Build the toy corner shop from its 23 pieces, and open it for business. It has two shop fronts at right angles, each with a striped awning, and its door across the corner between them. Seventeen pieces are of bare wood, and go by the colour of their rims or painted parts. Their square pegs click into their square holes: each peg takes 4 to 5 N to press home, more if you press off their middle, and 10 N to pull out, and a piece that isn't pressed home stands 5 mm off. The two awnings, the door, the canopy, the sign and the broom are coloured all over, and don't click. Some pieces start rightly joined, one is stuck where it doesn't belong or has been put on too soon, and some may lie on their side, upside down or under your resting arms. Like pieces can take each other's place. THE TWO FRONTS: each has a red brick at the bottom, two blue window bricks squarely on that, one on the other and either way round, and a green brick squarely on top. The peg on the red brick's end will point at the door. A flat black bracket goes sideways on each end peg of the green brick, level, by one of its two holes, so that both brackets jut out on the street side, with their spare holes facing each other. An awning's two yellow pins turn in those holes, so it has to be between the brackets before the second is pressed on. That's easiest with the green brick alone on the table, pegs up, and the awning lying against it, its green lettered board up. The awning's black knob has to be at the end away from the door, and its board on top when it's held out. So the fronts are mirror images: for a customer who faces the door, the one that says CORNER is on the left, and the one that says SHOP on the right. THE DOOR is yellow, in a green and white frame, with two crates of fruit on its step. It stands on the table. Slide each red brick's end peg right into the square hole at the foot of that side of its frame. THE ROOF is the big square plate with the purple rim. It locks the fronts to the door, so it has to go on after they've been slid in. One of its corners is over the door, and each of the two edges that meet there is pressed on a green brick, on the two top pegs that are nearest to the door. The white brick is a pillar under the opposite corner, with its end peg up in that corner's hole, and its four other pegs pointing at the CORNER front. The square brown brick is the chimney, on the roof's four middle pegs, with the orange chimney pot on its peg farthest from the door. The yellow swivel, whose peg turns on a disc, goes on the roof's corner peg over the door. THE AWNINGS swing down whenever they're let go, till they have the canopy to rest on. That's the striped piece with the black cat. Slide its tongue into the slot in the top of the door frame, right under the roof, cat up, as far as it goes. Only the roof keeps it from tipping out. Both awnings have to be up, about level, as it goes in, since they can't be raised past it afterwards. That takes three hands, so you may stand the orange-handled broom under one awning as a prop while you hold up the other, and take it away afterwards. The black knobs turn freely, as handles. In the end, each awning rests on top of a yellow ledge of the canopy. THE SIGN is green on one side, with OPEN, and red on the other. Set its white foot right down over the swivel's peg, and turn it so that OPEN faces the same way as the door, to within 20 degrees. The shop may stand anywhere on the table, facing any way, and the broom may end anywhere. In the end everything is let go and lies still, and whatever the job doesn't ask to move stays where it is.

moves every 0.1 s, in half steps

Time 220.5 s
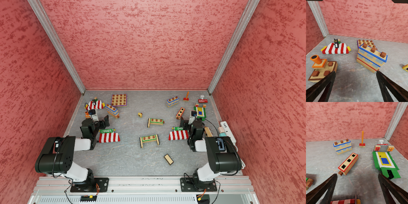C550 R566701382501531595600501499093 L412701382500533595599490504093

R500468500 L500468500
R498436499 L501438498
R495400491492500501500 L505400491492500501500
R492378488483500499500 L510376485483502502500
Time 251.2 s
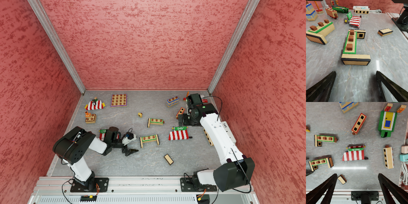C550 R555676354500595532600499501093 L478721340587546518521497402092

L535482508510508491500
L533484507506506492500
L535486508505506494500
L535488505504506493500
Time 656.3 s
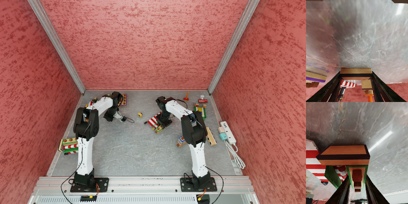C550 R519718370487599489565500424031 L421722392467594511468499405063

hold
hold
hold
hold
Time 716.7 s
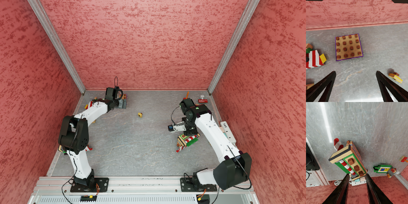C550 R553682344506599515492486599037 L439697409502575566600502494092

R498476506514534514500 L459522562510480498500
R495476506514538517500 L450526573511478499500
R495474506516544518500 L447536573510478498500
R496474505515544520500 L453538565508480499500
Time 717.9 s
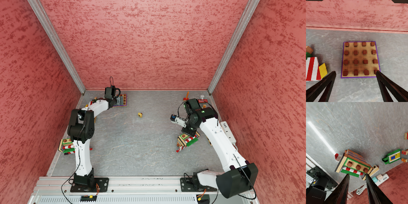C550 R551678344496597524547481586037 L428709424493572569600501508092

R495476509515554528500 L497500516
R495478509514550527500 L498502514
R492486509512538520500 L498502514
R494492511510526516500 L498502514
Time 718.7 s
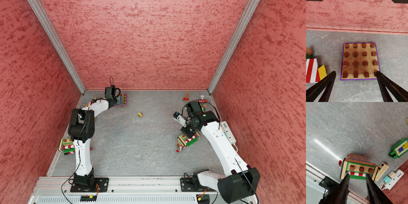C550 R551680343492596527568486572037 L428709425493572569600501508092

R498480512513508506500 L498500506
R499482510512506505500 L498500506
R499482510511506506500 L499500504
R499482510511506506500 L499500504
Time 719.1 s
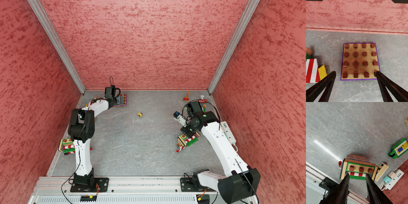C550 R551680344491596528569485571037 L428709425493572570600501508092

R499484510511506506500 L499500504
R499484510510506503500 L498500506
R499484510510506503500 L499500504
R499482510510506503500 L499500504
R499482510510506503500 L499502504
R501482508510506503500 L499502504
R501482508510506503500 L499502504
R501482508510506503500 L497512510
R499482510510506503500 L496524515
R501482508510506503500 L495532519
R501484508510504503500 L495532519
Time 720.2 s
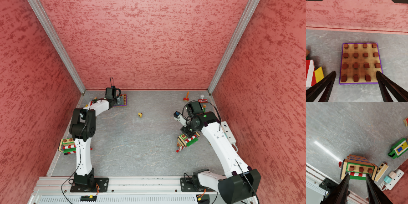C550 R551679344491595529570485570037 L428713427493572569600501509092

R501486508507504504500 L497520516
R501488508507504504500 L499510517
R499488507507504504500 L500506518
R499488507507502504500 L500508518
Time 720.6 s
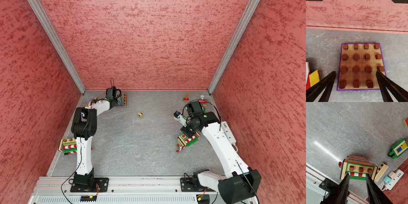C550 R551679344491595529570485570037 L428715429493571570600501509092

R499488507506504502500 L500508513
R499488507506504502500 L498512512
R499488507506502502500 L498510514
R499488507506502502500 L498510514
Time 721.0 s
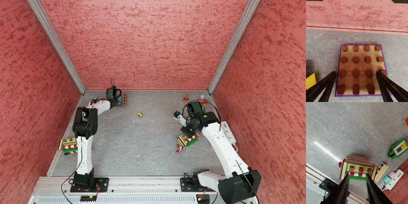C550 R551679344491595530570485570037 L427716431493571570600501509092

R499488507506502502500 L499510510
R499488507506502502500 L499506504
R499488507506502502500 L500504503
R499488507506502502500
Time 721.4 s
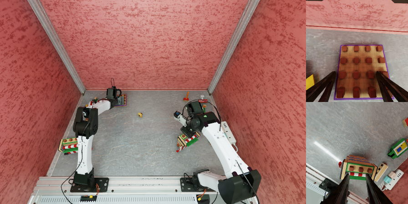C550 R551679344491595530570485570037 L427717431493571570600501509092

R499490507506502502500
R499490507506502502500
R501492506
R500494503
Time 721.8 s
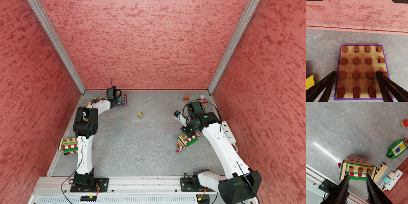C550 R551678345490594531570484570037 L427717432493571570600501509092

R500494503
R500496503
R500496503
R500496503
R499496502
R499496502
R499496502
R499496502
R499496502
R499496502
hold
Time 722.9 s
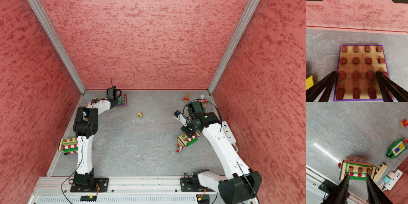C550 R551678345490594532570484569037 L427718432493571570600501509092

L500500500500498500471
L500500500500498500471
L500500500500498500484
L500500500500498500487
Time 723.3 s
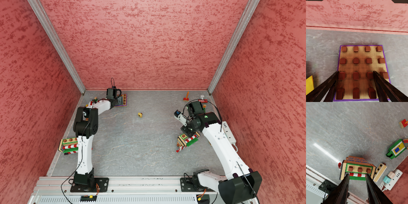C550 R551678345490594532571484569037 L427718432493571570600501509077

L500500500500498500487
L500500500500498500487
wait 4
L500470503
L501440508
L502406510
L501380511
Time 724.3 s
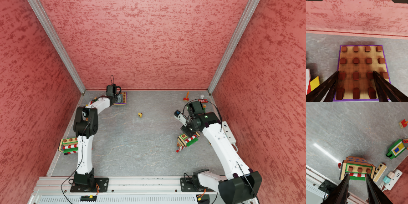C550 R551678345490594532571484569037 L427711434492572569600502510077

L493382465501506498490
L484388422500510500490
L479406394498512499490
L478412396504514498490
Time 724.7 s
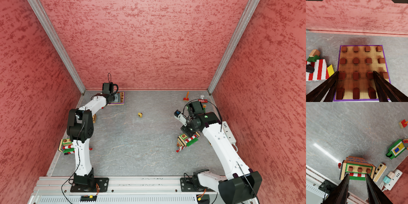C550 R551678345490594532571484569037 L425701424493575566600502508077

L482422409510516498490
L489444413510516498490
L494452417511518499490
L497454419513518497490
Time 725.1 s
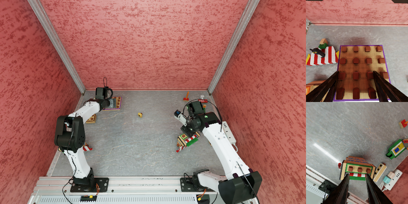C550 R551678345490594532571484569037 L421699408496577564600502503077

L497454419515518497490
L497456422518516497490
L499462423518516497490
L501474423518516497490
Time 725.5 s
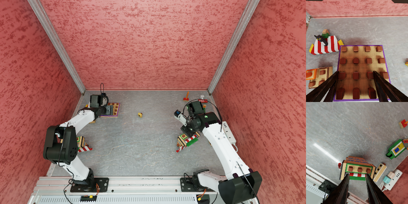C550 R551678345490594532571484569037 L420699393499576564600502499077

L503482424515516497490
L503486424515516497490
L505492429517516498490
L505498431518516497490
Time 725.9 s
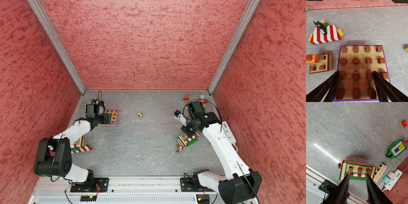C550 R551678345490594532571484569037 L419703379502576565600501495077

L507500438517516498490
L508490462515514497490
L509490476517512498490
L508492484518510497490
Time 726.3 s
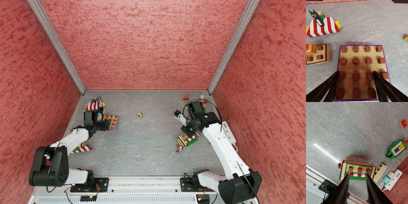C550 R551678345490594532571484569037 L419707371505576565600501491077

L509500479515510497490
L508498481515510497490
L509490489515510497490
L508486496515508497490
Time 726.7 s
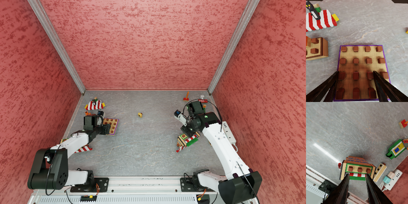C550 R551678345490594532571484569037 L419711367506576565599501490077

L507486504515508497490
L507490504515506497490
L507496504513506497490
L507500501513506497490
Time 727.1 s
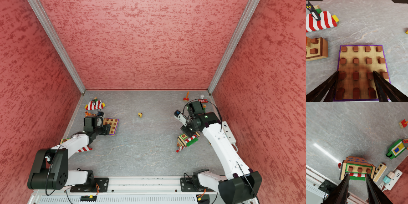C550 R551678345490594532571484569037 L419712368506574567599501490077

L509498502510506498490
L507496501510506498490
L507494501508506496490
L507492501508506496490
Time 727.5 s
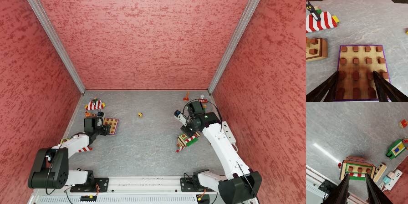C550 R551678345490594532571484569037 L419712368506573568599501490077

L508494499507506498490
L507494498507506498490
L507494498507506498490
L507494498507506498490
L507496498505506497490
L507494498505506497490
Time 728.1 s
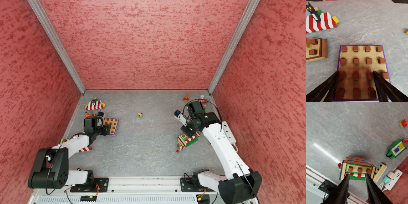C550 R551678345490594532571484569037 L419712368507573568599501489077

L507494498504506498490
L506492499506506499490
L506492499506506499490
L506502499504504498490
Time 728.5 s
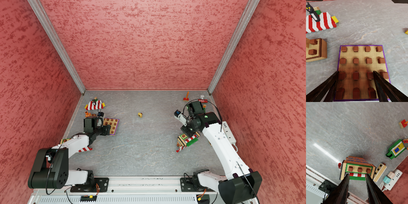C550 R551678345490594532571484569037 L419712368507573568599501489077

L506512499504504498490
L505514497504504498490
L505514497503506497490
L506508499505506497490
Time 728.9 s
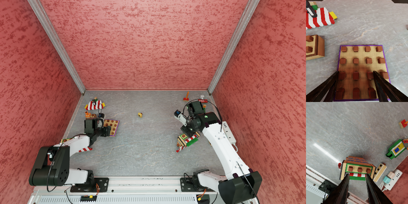C550 R551678345490594532571484569037 L419715367507573567599501488077

L505504504507506498490
L506506502506504499490
L504504501504504498490
L504504501504504498490
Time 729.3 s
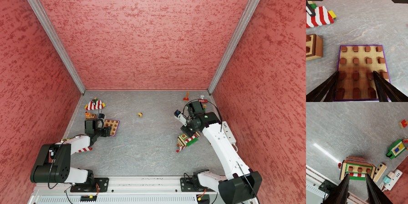C550 R551678345490594532571484569037 L419717368507573568599501488077

L506506499504504498490
L505506497504504498490
L505504497
L505504494
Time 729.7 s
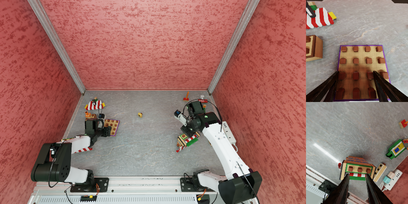C550 R551678345490594532571484569037 L419717368508572569599501488077

L505502494
L505504494
L505502494
L504502493
L504502493
L504502493
L504502493
L504504493
L505502494
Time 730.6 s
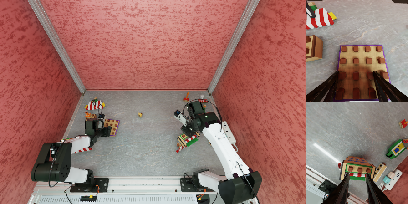C550 R551678345490594532571484569037 L419717368508571569599501488077

L505502494
L505502494
L505502494
L503500497
L500500500
L500500500498502499517
